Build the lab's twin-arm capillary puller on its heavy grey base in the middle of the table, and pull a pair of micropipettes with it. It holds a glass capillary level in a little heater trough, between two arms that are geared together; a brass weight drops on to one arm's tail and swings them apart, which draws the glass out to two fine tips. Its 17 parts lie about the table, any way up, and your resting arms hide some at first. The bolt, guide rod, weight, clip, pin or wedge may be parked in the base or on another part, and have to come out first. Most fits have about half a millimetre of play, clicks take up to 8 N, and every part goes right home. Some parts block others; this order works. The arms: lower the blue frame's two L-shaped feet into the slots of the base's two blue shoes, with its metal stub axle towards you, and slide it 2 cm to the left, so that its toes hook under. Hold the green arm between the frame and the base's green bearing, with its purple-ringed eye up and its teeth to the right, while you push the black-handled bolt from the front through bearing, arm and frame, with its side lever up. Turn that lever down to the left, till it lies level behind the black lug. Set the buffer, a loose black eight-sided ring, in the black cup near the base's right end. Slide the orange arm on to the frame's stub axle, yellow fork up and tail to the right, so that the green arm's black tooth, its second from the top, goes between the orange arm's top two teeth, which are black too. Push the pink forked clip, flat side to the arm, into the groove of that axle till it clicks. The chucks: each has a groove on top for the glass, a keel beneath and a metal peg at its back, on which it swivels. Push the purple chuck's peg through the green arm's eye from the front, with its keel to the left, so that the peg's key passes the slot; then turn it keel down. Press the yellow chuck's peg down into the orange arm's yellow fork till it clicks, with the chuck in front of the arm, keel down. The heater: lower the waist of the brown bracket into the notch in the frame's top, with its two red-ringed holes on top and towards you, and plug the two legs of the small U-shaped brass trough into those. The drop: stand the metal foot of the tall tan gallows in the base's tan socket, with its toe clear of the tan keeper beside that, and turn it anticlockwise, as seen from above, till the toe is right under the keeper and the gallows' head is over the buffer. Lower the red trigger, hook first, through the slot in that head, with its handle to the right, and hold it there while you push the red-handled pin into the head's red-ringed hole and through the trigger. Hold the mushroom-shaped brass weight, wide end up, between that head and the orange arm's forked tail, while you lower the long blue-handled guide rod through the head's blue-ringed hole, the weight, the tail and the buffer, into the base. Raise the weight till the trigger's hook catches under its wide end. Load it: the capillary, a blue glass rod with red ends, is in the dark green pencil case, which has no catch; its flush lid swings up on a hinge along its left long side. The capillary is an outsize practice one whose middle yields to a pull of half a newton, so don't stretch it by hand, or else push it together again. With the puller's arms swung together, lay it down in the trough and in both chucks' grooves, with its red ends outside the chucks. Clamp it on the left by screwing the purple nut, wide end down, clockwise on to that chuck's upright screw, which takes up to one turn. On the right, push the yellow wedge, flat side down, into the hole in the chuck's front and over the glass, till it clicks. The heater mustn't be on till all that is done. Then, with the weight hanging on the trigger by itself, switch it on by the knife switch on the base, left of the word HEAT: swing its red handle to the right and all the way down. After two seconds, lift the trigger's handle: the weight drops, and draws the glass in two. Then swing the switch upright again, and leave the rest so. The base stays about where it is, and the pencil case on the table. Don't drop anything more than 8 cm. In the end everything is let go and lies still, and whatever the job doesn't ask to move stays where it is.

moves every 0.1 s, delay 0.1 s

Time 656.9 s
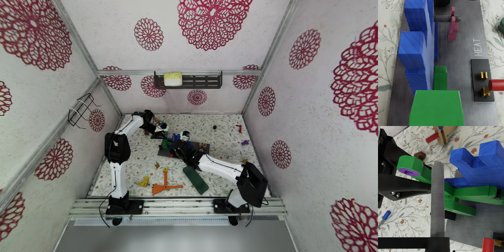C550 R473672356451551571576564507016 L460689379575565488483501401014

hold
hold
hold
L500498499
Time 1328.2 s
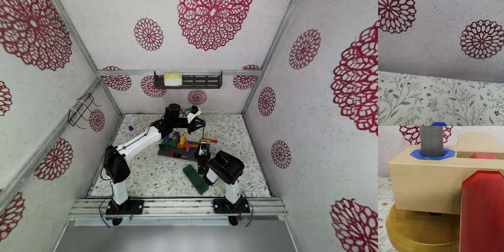C550 R520693369504505600600500496028 L521638367597520515515501401015

L500507499501504500500
L500507499501504500500
L500509500500504500500
L500512500500505500500
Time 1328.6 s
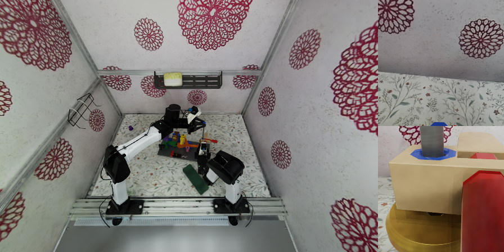C550 R520693369504505600600500496028 L522638367597520514514501401015

L500514501500505500500
L500516501499506501500
L501518501499506501500
L501520502499507501500
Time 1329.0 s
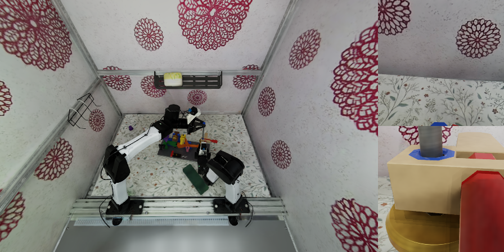C550 R520693369504505600600500496028 L521639366598519511511503401015

L502523503498507502500
L502526503498508502500
L503528504498508502500
L503531504497508503500
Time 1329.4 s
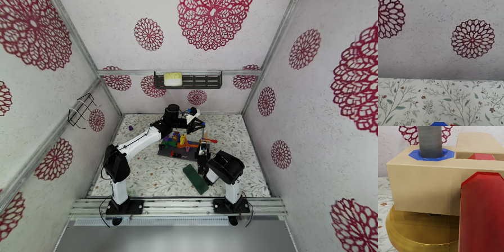C550 R520693369504505600600499496028 L521639366598518508507504400015

L503534505497507503500
L503537505496507504500
L503540506496507505500
L503542506496507506500
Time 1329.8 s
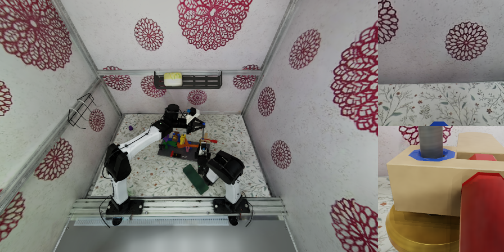C550 R520693369504505600600499496028 L521639365599515502501506400015

L500500500500500500500
L500500500500500500500
hold
L500502501
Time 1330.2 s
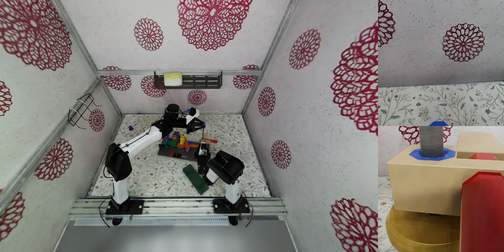C550 R520693369504505600600499496028 L521639365599514501500506400015

hold
L500501500
hold
L500500500
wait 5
L500500501499498501500
L501501502497497502500
L501501503496495504500
L501501504496494505500
L501502505495494505500
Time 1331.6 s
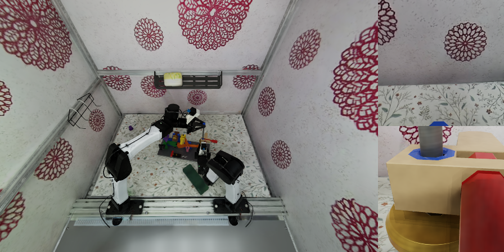C550 R520693369504505600600500496028 L521639366599515503502505400015

L500502505495494505500
L499502505496495504500
L499501504497496503500
L499501503498497502500
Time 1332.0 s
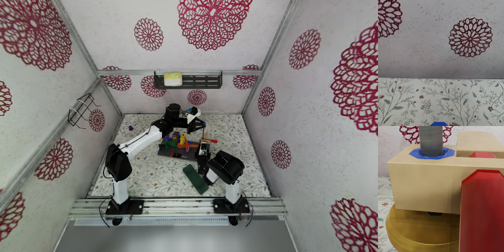C550 R520693369504505600600500496028 L522640367598519507506503400015

L500499502
L500498502
L499498502
L499497502
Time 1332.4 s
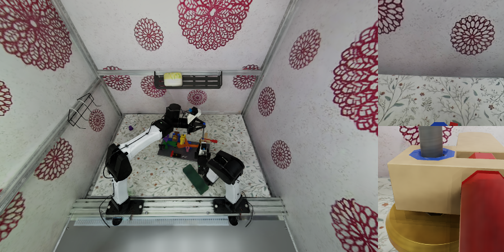C550 R520692369504505600600501496028 L522640367598520507507502400015

L500497501
L500497501
L500496501
L500496501
L500496501
L499496502
L499496502
L500496501
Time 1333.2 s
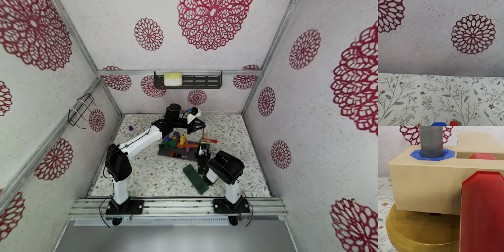C550 R520692369504505600600500496028 L522640367597521508508502400015

L500496500
L500496500
L500496501
L500496501
L500496501
L500496500
L500496500
L500496500
L500496501
L500496501
L500497500
L500498500
L500498500
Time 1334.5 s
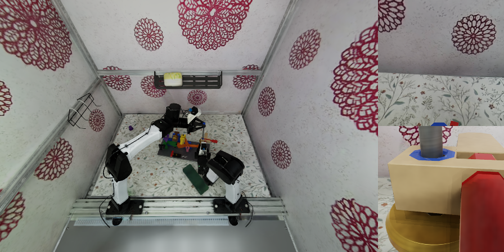C550 R520692369504505600600500496028 L521640367597521508508501400015

R500500501499500499508 L500498500
L500498500
L500498500
L500498500
L500498500
L500498500
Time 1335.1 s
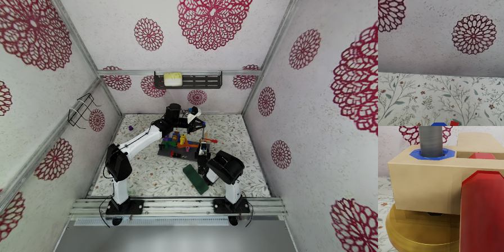C550 R520693369504505600600500496028 L521640367597521508508501400015

hold
R499498500 L501498500
R499498500 L501498500
R499498500 L501498500
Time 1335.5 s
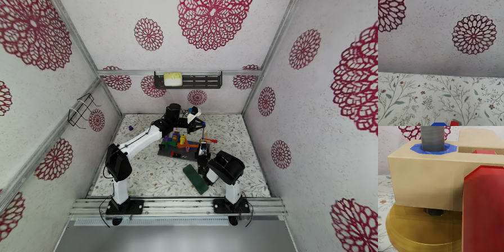C550 R520693369504506600600499496028 L521640367597521508508501400015

R499498500
R499498500
R499498500
R499498501
hold
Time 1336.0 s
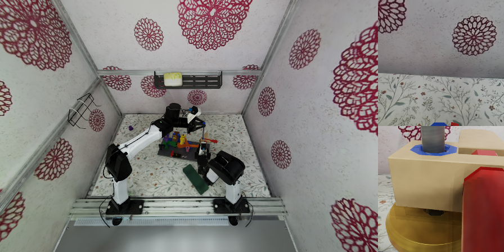C550 R520693369504506600600499496028 L521639367597521508508501400015

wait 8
L499504500500502500500
L499506501
L500508500500503500500
L500511500499503500500
L500513500
L500515501
L500518501
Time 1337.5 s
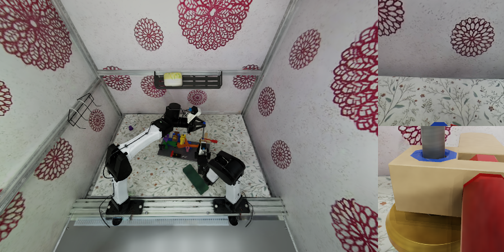C550 R520692369504506600600499496028 L522638367598520507507503400015

L500521502498502501500
L499523502498502501500
L499523502498502502500
L499524503498502502500
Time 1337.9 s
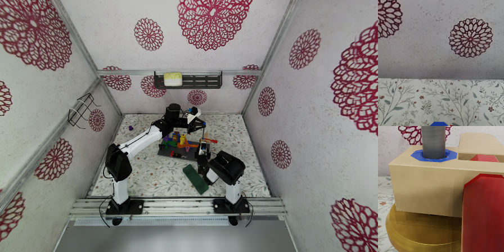C550 R520692369504506600600499496028 L522639366598519506506503400015

L499525503497502502500
L499527503497502502500
L500528504497502503500
L500530504496502503500
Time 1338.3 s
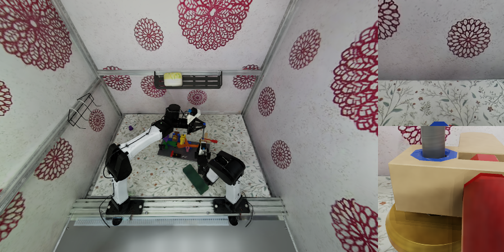C550 R520693369504506600600499496028 L522640366598517504504504400015

L500532504496502503500
L500534505496502504500
L500536505496502504500
L500538505496502505500
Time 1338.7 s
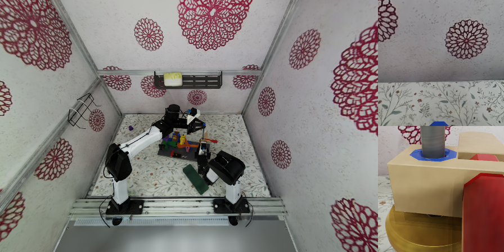C550 R520693369504506600600499496028 L522640366599516503502505400015

L500540506495502505500
L500542506495501505500
L500544506495501506500
L500546507495501506500
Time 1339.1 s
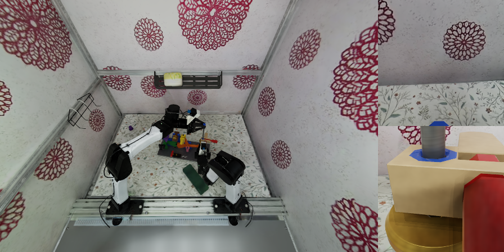C550 R520693369504506600600499496028 L522640365599515501500506400015

L500500500500500500500
hold
hold
hold
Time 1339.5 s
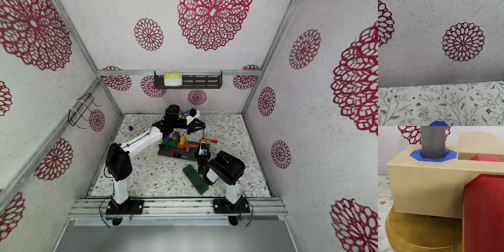C550 R520693369504506600600499496028 L522640365599514501500507400015

hold
L500500500
L500500500500500500500
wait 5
L500500501499499501500
L500500502498498502500
L500501503497497503500
L500502503497497503500
L500503504497496504500
R500503499 L500504504496496504500
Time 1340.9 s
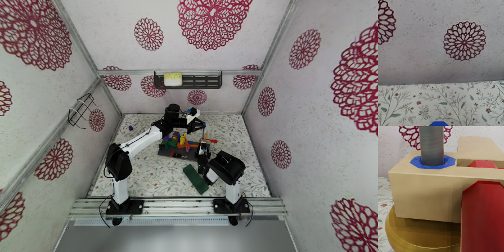C550 R520692369504505600600500496028 L522639366599516502501505400015

R500503499 L500504505496495504500
R500503499 L499506505495495504500
R501503500 L499507505496496504500
R501503500 L499507504496497503500
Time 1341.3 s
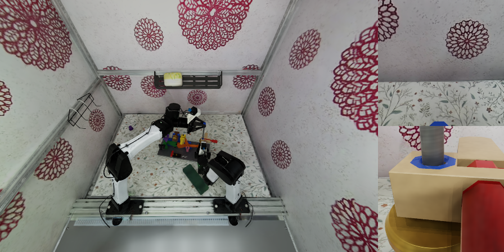C550 R520692369504505600600500496028 L522639366598518504503504400015

R501503500 L499507503496497503500
R501503500 L500508502497498503500
R501503500 L500507502497498503500
R501503500 L499507502497498502500
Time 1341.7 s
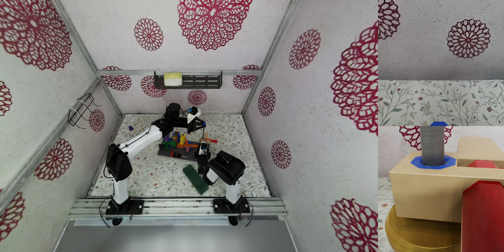C550 R520692369504505600600500496028 L522639366598518505504504400015

R501503500 L499507503497498502500
R501502500 L499507503497498502500
R501502500 L500507502497498502500
R501502500 L500507502497498502500
R501502500 L500507502497498502500
R501502500 L499507503497498502500
R501502499 L499507503497498502500
R501502499 L499507502497499502500
R501502500 L500507501498499502500
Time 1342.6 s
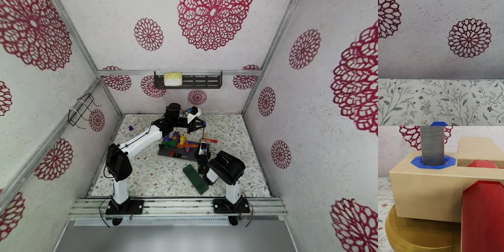C550 R520692369504505600600500496028 L522639366598519506505503400015

R501502500 L500506501498499502500
R501502500 L500507501498499502500
R501502499 L499506502
R501502500 L499506502
R501502500 L500506501
R501502500 L500506501
R500502499 L500506501
R500502499 L499506502
R501502500 L499506502
R501502500 L500505501
R501502500 L500505501
R501502500 L500504501
R501502500 L500504500
R501502500 L500505500
R501502500 L500506500
R501502500 L500507501
R501502500 L500508501
R501502499 L500509500
R501502500 L500510500
R501502500 L500511500
R501502500 L500512501
R501502499 L500512501
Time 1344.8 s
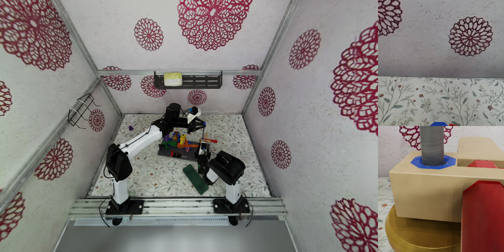C550 R520692369504505600600500496028 L522640367598520506506502400015

R501502499 L500513500
R501502500 L500513500
R501502500 L500512500
R501502500 L500510500
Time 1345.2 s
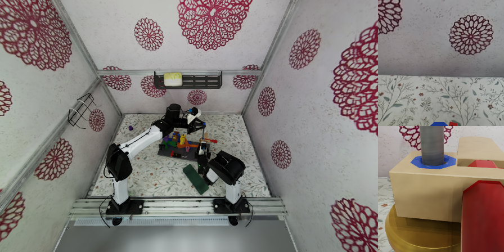C550 R520692369504505600600500496028 L522641367598520506506502400015

R501502499 L500509500
R501502500 L500507500
R501502500 L500506500
R501502500 L500506500
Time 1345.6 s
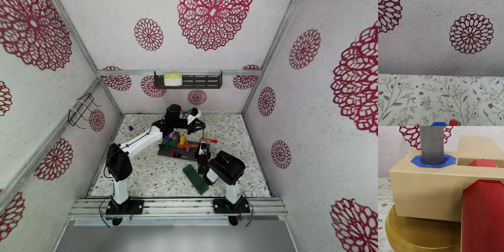C550 R520692369504505600600500496028 L522642367598520506506502400015

R501502499 L500506500
R501502499 L500506500
R501502500 L500506500
R501502500 L500505500
R501502500 L500503500
R501502500 L500502500
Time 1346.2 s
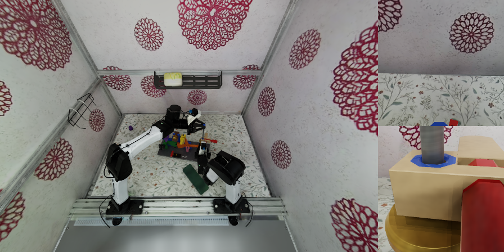C550 R520692369504505600600500496028 L522642367598520506506502400015

R501502500 L500502499
R501502500 L500502499
R501502500
R501502500
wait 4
L500502500
L500503499
L500504499
L500504499
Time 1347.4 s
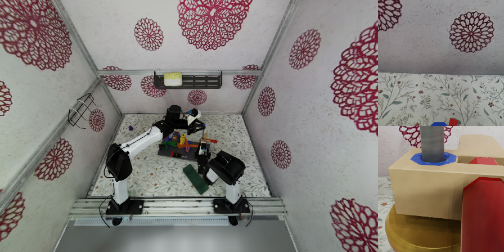C550 R520692369504506600600499496028 L522643367598521506506502400015

L500503500
L500503500
L500503500500501499500
L500504500
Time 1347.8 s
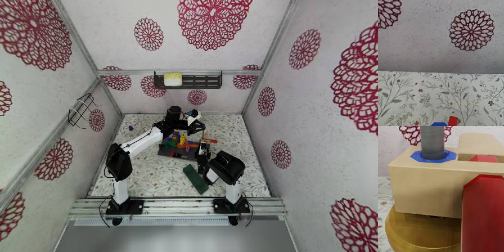C550 R520692369504506600600499496028 L522645367598521506506502400015

L500504500500502499500
L500503501
L500503501
L499505501500503500500
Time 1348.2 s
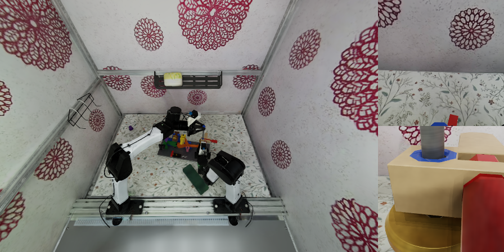C550 R520693369504506600600499496028 L522646367598521506506502400015

L499506501500503500500
L499507501500503500500
L499509502499503500500
L499511502499503500500
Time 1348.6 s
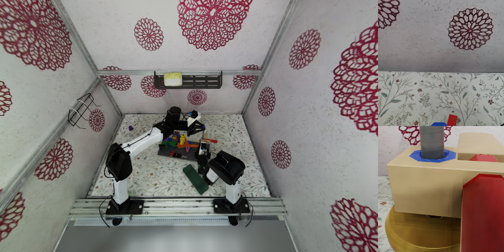C550 R520693369504506600600499496028 L522646367598520505505502400015

L500512502499504500500
L500513503499504500500
L501514502499504500500
L501516502499503501500
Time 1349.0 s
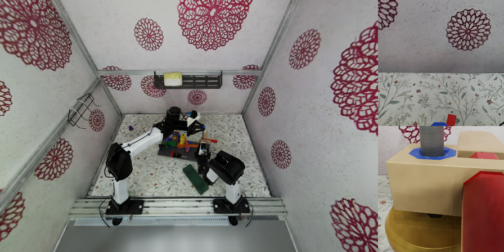C550 R520693369504506600600498496028 L521646367598519504503502400015

L501517503499503501500
L501518503499503502500
L501520503498503502500
L501521503498503502500
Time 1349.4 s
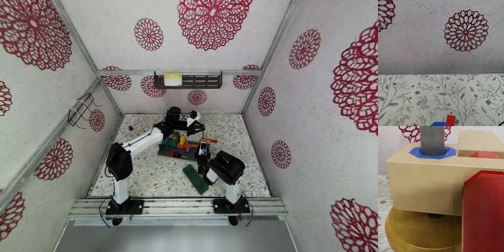C550 R520693369504506600600498496028 L522646366598519502502503400015

L501521503498503502500
L500520503498503502500
L500516503499503501500
L499514502499503501500
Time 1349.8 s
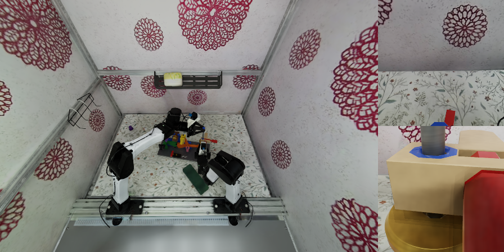C550 R520693369504506600600498496028 L522650367598520501500502400015

L500515502499503501500
L500516503499503501500
L500517503498503501500
L500518503498503501500
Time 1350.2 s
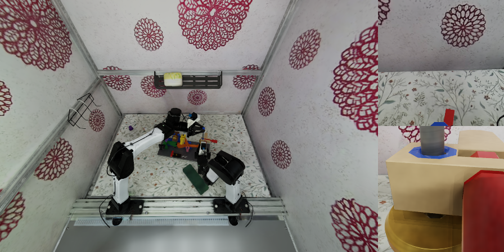C550 R520693369504506600600498496028 L522650366598519499499503400015

L500520503498503502500
L500520503498503502500
L500520503498503502500
L500519502498502501500
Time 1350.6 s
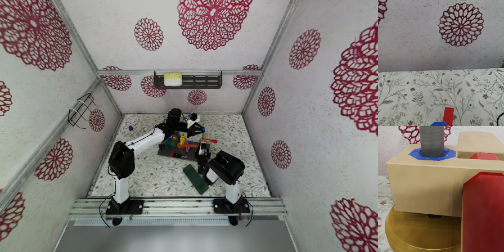C550 R520693369504506600600499496028 L522652367598520498497503400015

L499517502499502501500
L499516502499503501500
L499516502498503501500
L500517503498503501500
